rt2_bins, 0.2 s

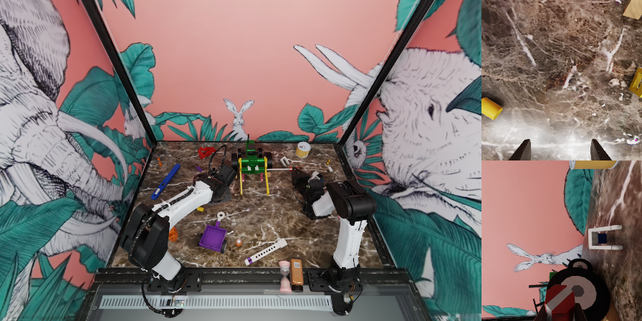R 470 -215 90, 97 23 -9, -9 0 -100, 17. L 307 153 101, 38 4 -93, 28 -96 7, 46. Camera -118 71 880, 63 -2 -77, 0 -100 2

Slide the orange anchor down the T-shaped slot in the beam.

0 128 128 128 128 128 128 255 122 150 126 124 143 133 126
